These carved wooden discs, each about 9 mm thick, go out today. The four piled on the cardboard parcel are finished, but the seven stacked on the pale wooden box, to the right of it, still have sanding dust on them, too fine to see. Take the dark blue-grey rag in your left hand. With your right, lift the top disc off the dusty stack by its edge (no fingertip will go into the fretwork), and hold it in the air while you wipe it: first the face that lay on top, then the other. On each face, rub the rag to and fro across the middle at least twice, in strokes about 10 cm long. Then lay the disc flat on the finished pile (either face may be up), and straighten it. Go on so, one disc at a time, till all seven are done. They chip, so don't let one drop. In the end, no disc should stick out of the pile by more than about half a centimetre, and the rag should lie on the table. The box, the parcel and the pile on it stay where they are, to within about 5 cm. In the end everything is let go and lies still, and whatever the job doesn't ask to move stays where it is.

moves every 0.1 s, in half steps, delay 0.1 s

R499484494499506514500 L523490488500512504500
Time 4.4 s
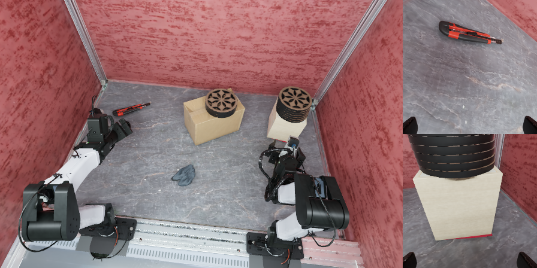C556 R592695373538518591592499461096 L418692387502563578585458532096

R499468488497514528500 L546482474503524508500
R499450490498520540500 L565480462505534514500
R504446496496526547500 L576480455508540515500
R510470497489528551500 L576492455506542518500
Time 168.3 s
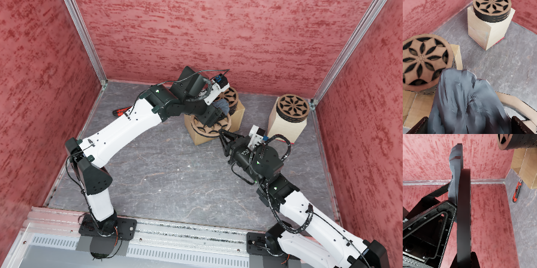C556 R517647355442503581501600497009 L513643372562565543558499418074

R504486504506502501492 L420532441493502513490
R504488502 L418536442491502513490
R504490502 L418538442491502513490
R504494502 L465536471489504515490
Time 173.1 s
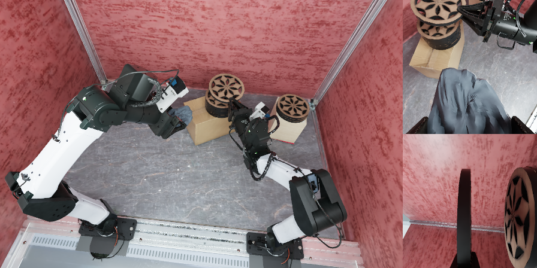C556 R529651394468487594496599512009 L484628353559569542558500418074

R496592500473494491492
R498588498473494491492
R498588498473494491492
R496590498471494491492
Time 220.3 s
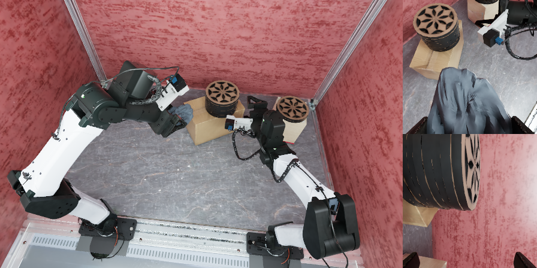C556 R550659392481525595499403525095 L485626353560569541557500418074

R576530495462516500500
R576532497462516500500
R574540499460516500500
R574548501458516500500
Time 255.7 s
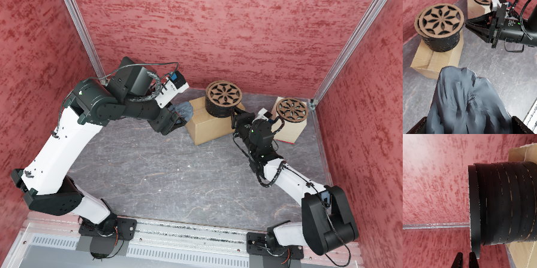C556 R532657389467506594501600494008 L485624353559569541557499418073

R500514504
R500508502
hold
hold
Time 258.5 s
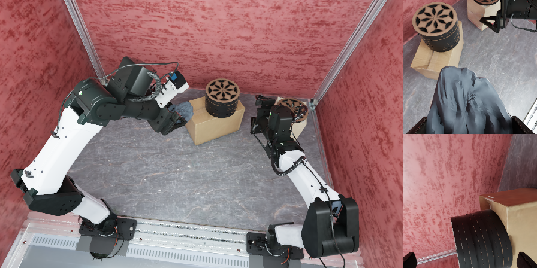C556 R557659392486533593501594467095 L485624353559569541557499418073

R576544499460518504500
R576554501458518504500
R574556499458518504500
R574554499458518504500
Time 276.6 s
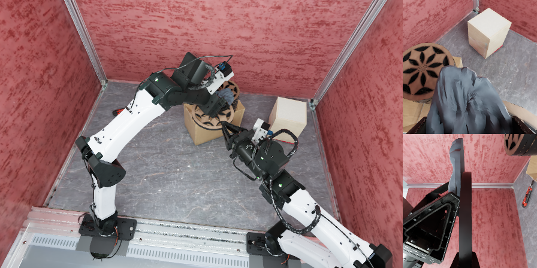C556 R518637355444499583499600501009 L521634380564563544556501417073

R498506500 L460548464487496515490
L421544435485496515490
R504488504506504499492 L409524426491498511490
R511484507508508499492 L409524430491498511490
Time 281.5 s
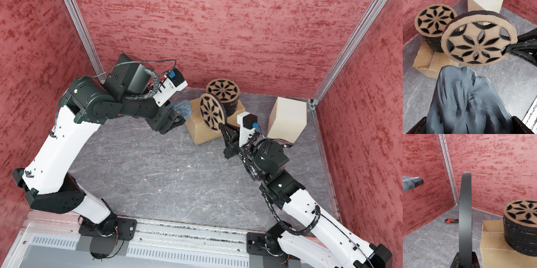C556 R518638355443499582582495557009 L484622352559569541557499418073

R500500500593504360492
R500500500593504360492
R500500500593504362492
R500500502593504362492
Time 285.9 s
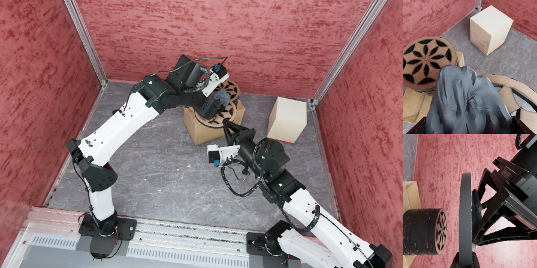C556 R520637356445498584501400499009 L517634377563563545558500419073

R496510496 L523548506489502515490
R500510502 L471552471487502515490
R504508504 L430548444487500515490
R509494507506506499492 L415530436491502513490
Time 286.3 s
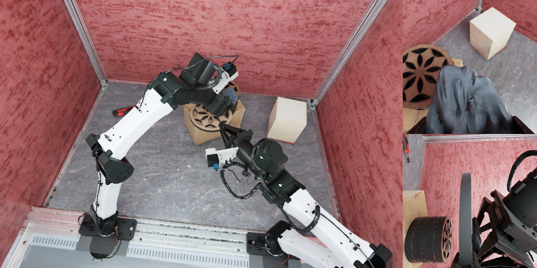C556 R516639353438502579500400503009 L519637378562565545559500419073

R521490514508512499492 L413528434491504511490
R522494516506514499492 L420536439491504513490
R517498512504510500492 L422540441491504513490
R511500507502508500492 L420540445491504515490
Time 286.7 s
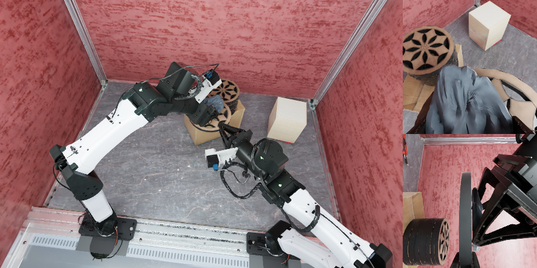C556 R517638355441500581500400499009 L507635368563563545559499419073

R507502505 L418540444490504517490
L429514451490504517490
R500504500 L439490456488504517490
R496510498494498501492 L446472461489506515490
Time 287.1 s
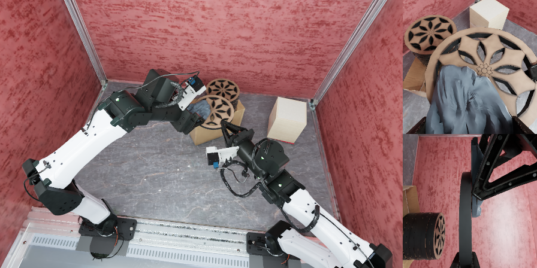C556 R519636356444496583500400496009 L496633361562564545559500419073

R502518520492500499492 L444460459489504513490
R504534544488504497492 L444458457491504511490
R508542566487506493492 L443456455491506511490
R497540549487500493492 L461478468491506511490
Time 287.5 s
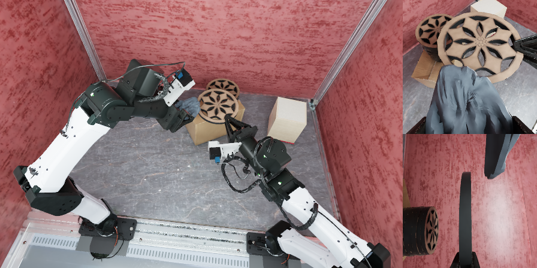C556 R523636362451494587502400495009 L488621355562565545559500419073

R497530551489500495492 L478502480491506511490
R497520557492500497492 L495526490489506513490
R498522562492502497492 L502528498491506511490
R503534568492504497492 L504520502495504509490
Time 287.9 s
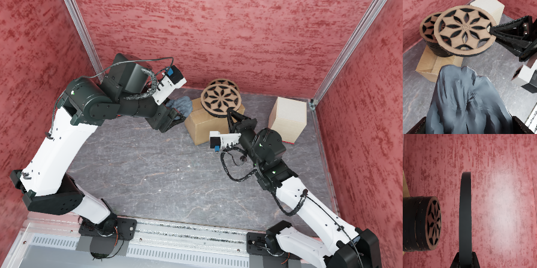C556 R526638372456495590501400495009 L484620353560567543559500419073

R503540570492504497492 L506514501496504504490
R502536564492504499492 L504510502
R502542566492506499492 L504504502
R500542560492504499492
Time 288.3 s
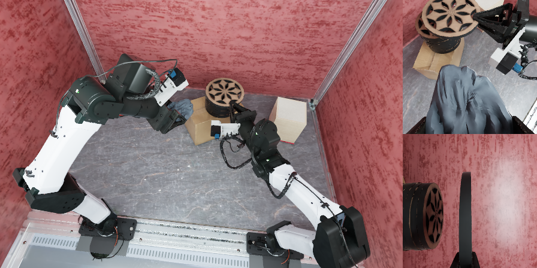C556 R528642382462496593501400496009 L485622353559569541557499418073

R502542560492506499492
R500536544492504499492
R497538530492500499492 L500496500
R494540523492498499492 L498496500
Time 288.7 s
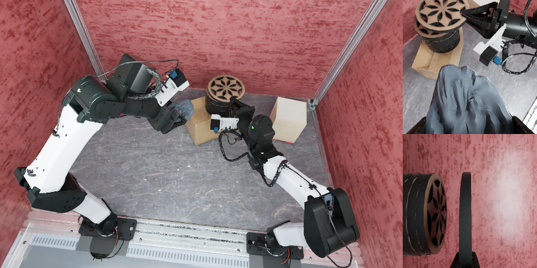C556 R530646390467495594501400496009 L485622353559570541557499418073

R492548523492498497492 L498496500
R492554521490496497492 L500496500
R492556517488496497492 L500496498
R493558513485496495492
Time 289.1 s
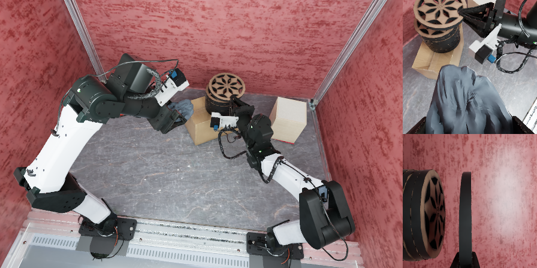C556 R531647393468492595502400493009 L485622353559569541557499418073

R489562511483494496492
R489568511483494494492
R489572511481494494492
R489568507481494494492
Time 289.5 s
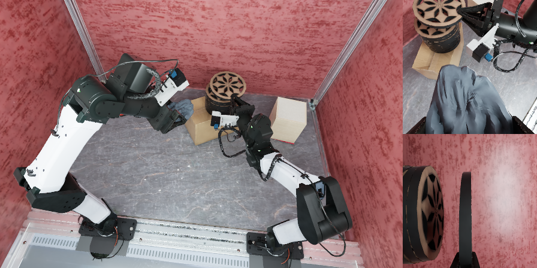C556 R531647394469491595503400491009 L485622353559569541557499418073

R486566503481494494492
R486562501481494494492
R486564501479494494492
R486566501479494494492
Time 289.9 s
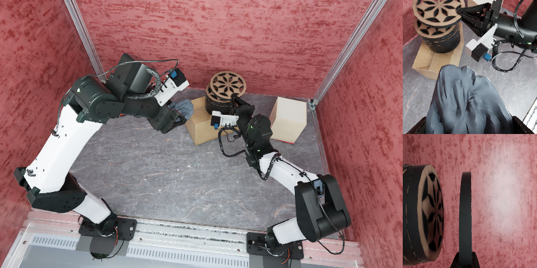C556 R531647394469490595503401490009 L485622353559569541557499418073

R486566501479494494492
R486560501479494494492
R488544501483494496492
R492528499490494497492
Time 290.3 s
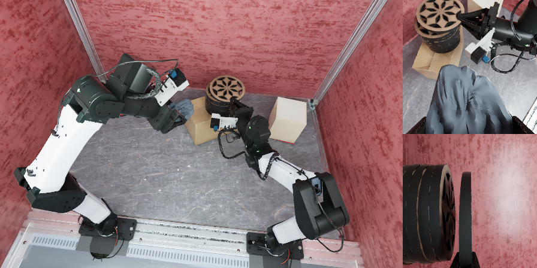C556 R531653395469496595501400496009 L485622353559569541557499418073

R494516499494496497492
R496510498
R498504500
hold
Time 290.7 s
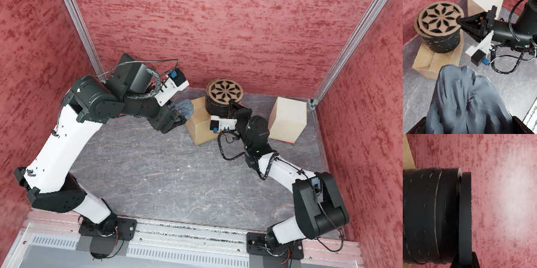C556 R530656395467500594500400500009 L485622353559569541557499418073

hold
R500496500
R500496500
R500496500
R500496500
R502496500
R502496500
R500496500
R500496500
R500496500
R502496500
R500496500
R500498500 L502530500
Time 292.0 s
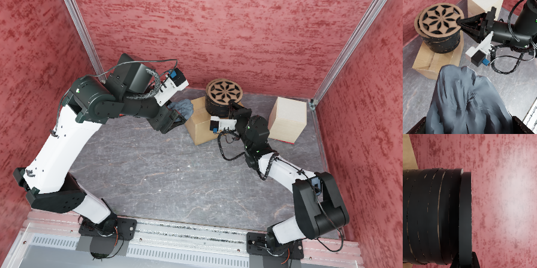C556 R530656395467500594500400500009 L485622353559569541557499418073

L502558498
R500500500500500502540 L504582498
R500500500500500502540 L510576501
R500500500500500502531 L517568506507500493490
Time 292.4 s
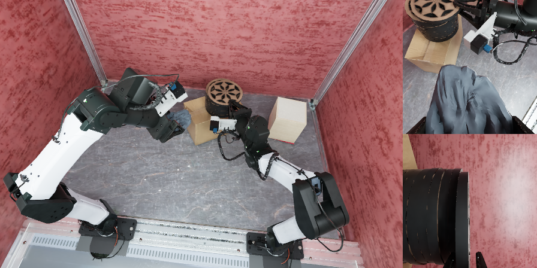C556 R530655395467499594500400499048 L483635351557573539557498418073

R500506500 L519568506507500493490
R505512487 L519568508507500491490
R510516477494500499500 L519570506507500491490
R514518462492500499500 L517570506507500493490
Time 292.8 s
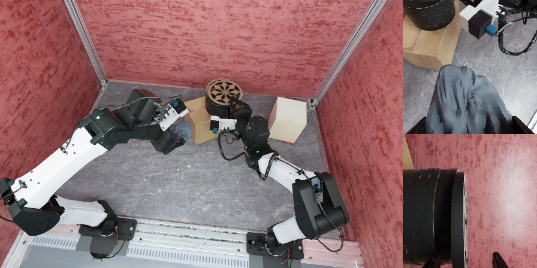C556 R531657394467500594500400499050 L483650350557572539557499418073

R518504454490500499500 L518570504507500493490
R518498452488500497500 L517570506507500493490
R518502452482500496500 L517572504505500493490
R510514477481500494460 L515572505505500493490
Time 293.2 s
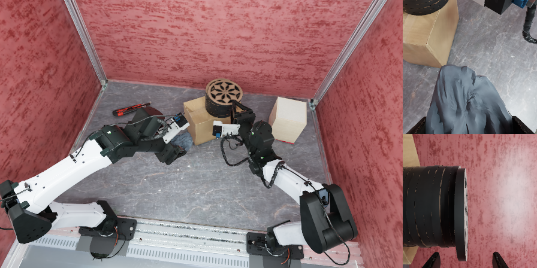C556 R533653387467499594500400499050 L484664350557572539557499418073

R502524502482500496460 L517572504505500493490
R494532523483500496476 L515572505507500493490
R491522533488500497500 L515572505507500493490
R492508525492500499500 L515572505507498493490
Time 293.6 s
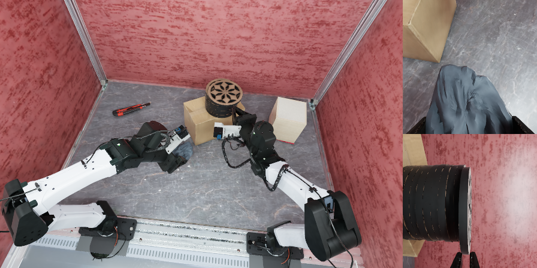C556 R533656388467506594498400505007 L484679349557572539557499418073

R497498514 L517572504507498491490
R501496506 L517572504505500491490
R501498506 L515574507505500493490
R501498506 L517578506505500493490
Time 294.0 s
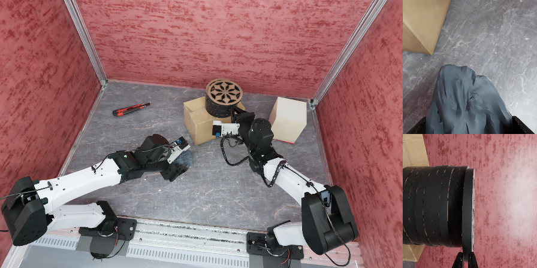C556 R532656389467506594498400505007 L485692348559571540557499418073

R501498506 L517584504504500496490
R500500504 L515556505
R502506502 L515546507504498496490
R502508502 L515540509505498493490
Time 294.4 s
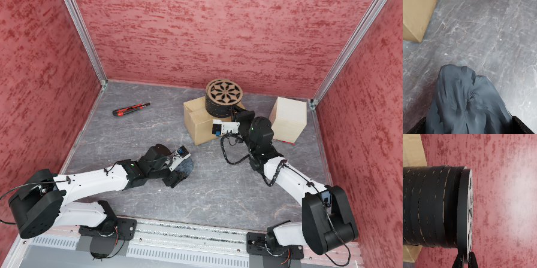C556 R532656390467507594497400506007 L485703348559570540557499418073

R500504500 L510554503
L504546500
L506534501
L508524503
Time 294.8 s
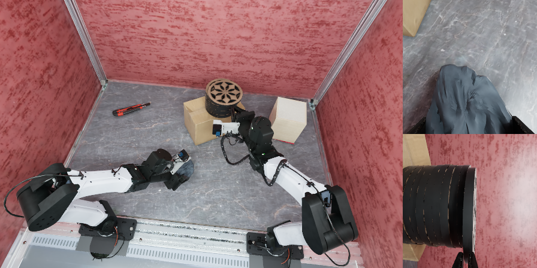C556 R532657390467508594497400508007 L486709348560569541557499418073

L504532502
L502536498
L500532498
L502530498
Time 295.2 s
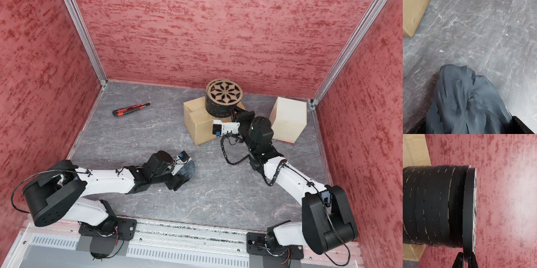C556 R532657390467508594497400508007 L487712348560568542557499418073

L500530498
L500532496
L498526496
L498520496
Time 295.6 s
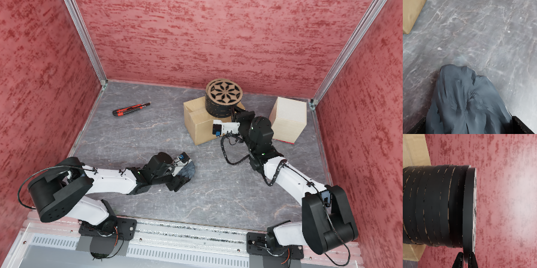C556 R532657390467508594497400508007 L487715349560568542557499418073

L498516496
L498518496
L495520494
L495518494
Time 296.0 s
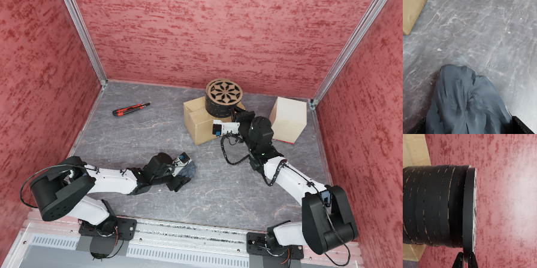C556 R532657390467508594497400508007 L487716349561568542557499418073

L498510496
hold
hold
hold
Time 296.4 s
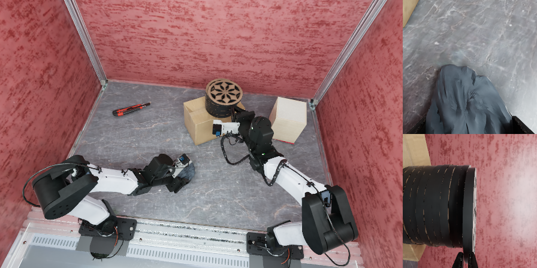C556 R532657390467508594497400508007 L487717348560569542558500418073

hold
R499494508 L500508500
R497490514 L500516498
R494490519 L500514498
R492500521 L500508500
R492510521 L502498502502500498524
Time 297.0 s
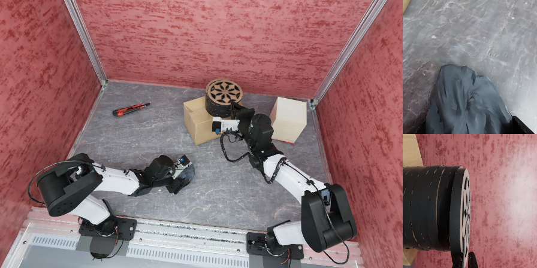C556 R532654392467506594498400506007 L487719348559569541557500418073

R492512521 L500498502500500500524
R492514521 L500500500500500500521
R494512523
R496514517
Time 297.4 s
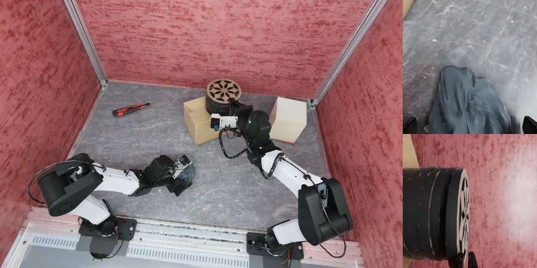C556 R530653395467506594498400506007 L487719348560568542557500418095

R497514508
R501520494 L494472497
R506524481 L489442493
R508526479 L491434493
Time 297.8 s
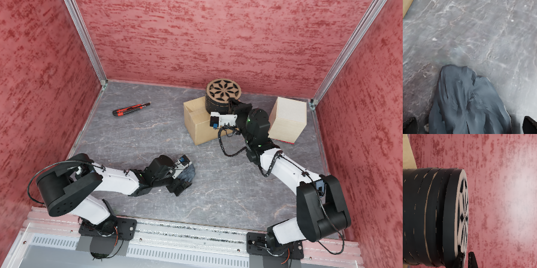C556 R530653396467506594498400505007 L486717347559569541557500418095

R511520469 L491420495
R512516463494500499500 L485426491
R511514465494500497500 L481442488495500507500
R512488463494500497540 L476430484495502507500
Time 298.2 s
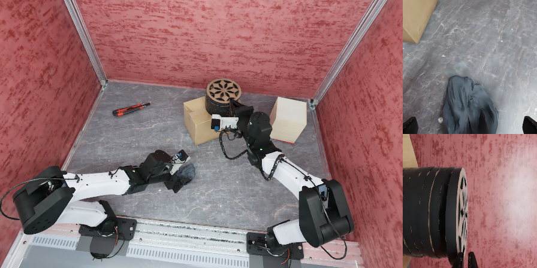C556 R531652392467504594499400504006 L486704347562566543557500418095

R514466462492500497540 L472424483495502507500
R513464465490500497540 L476440484495502507500
R509466473492500497540 L483464488497502506500
R506484481492500497540 L485496491495502509500
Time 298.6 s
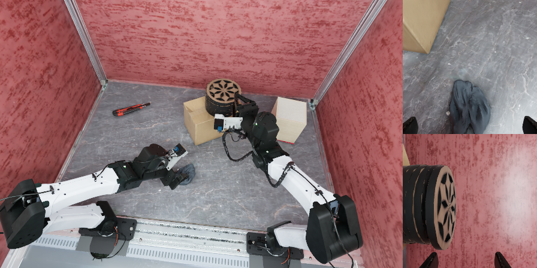C556 R533643387467502594499400502073 L484694346562566543558500418095

R505504485487500495523 L489504493495502507500
R503506488489500495508 L494496497
R505496487492500497500 L498492498
R505488487 L500488500
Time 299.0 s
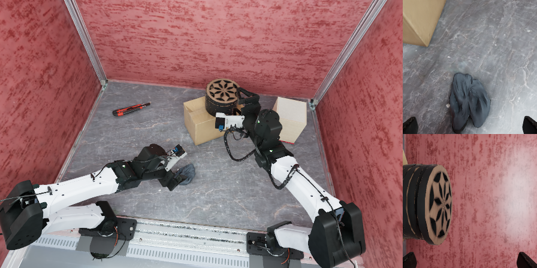C556 R534642386467506594498400506096 L482696345559569541558499418095

R505488487 L502486500
R503492488 L504486502
R503498490 L502492500
R503502492 L502496500
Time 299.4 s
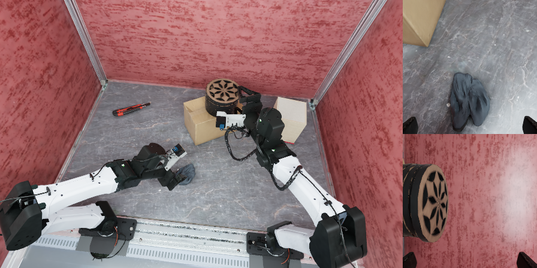C556 R534640385467506594498400506096 L482694345560569541557499418095

R503504494
R501502494
R501502494
R501500494
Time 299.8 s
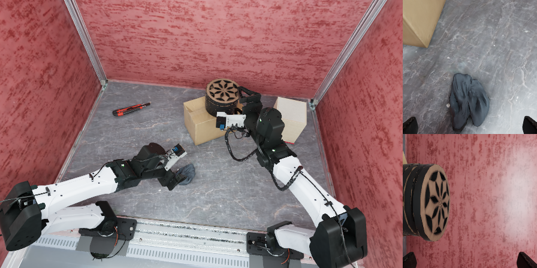C556 R534640385467508594498400507096 L482694345560569541557499418095

hold
hold
hold
hold
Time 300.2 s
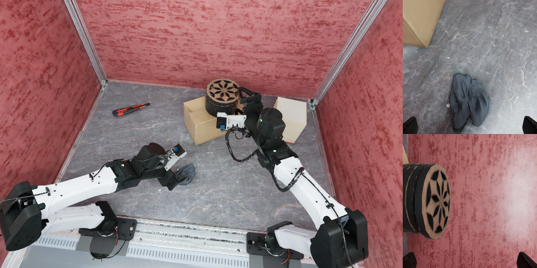C556 R534640384467508594497400508096 L482694345560569541557499418095

hold
hold
R496522504500502500460
R493542507502506500460
R489562509502508500460
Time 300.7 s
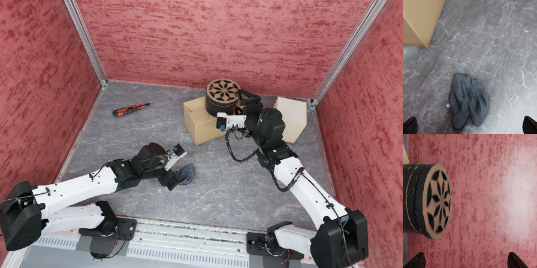C556 R534640384467507594498400507057 L482694345560569541557499418095

R489584511500510500460
R493586513498510500460
R499572510500510500480
R501550508504510502500
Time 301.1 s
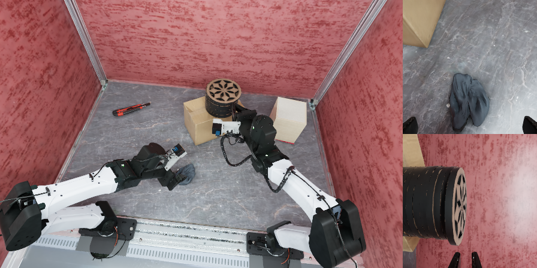C556 R532652385470510595496401510007 L482694345560569541557499418095

R499532514504508504500
R498522520504506502500
R498518524
R500512518
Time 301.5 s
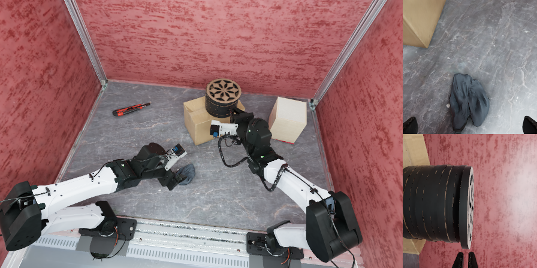C556 R531656387472509595497400509007 L483694345560569541557499418095

R498504518
R498496520504502504500
R496494524504502504500
R496498524
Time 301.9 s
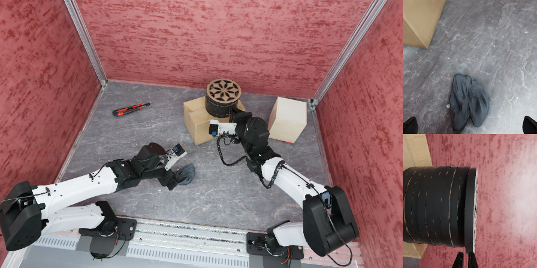C556 R530656390472510595497400509007 L483694345560569541557499418095

R496500520
R497502514
R499502510
R499500508
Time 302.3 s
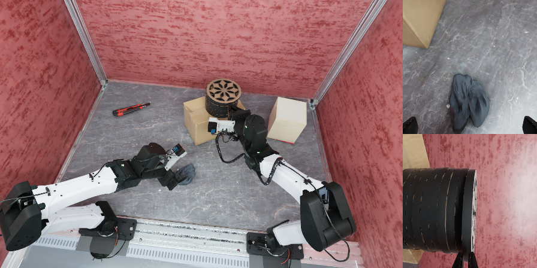C556 R530656391472509595497400509007 L483694345560569541557499418095

R499500508
R499502508
R501502506
hold
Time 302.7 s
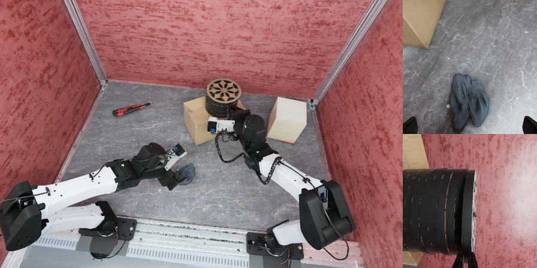C556 R529657392472509596497400508007 L483694345560569541557499418095

hold
hold
hold
R502504500
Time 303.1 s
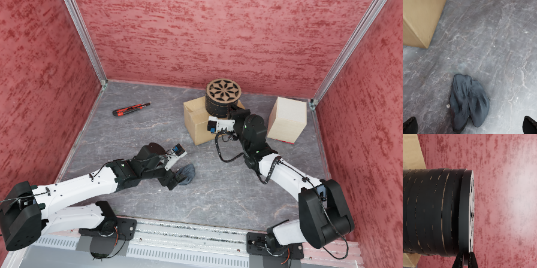C556 R530656392472507596498400507007 L483694345560569541557499418095

R500504500
R500504500
R500504500
R500504500
R500504500
R500504500
R500504500
R500504500
hold
R498504504
R497504510
R497502510
R497496512
R497488514
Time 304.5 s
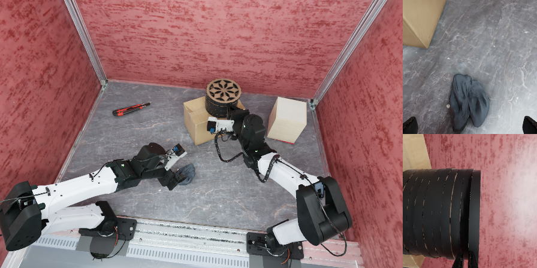C556 R529658393472510596497400509007 L483694345560569541557499418095

R496488517
R495488515
R497488510
R499486506
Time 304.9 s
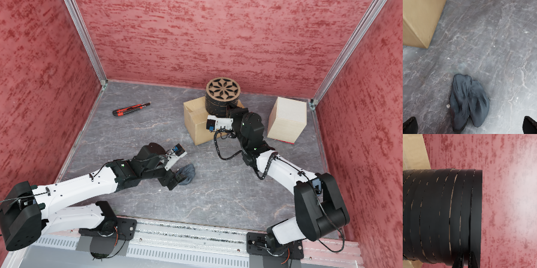C556 R529659395472510596497401510007 L483694345560569541557499418095

R498484504
R498484502
R498484502
R498488502
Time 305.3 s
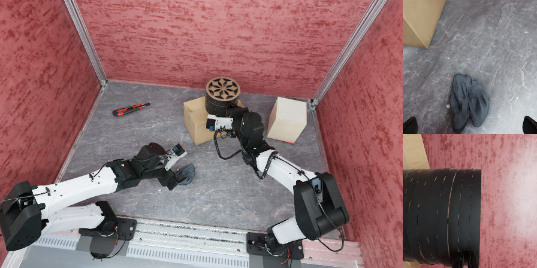C556 R529658396473509596497400509007 L483694345560569541557499418095

R498492500
R500494500
hold
hold
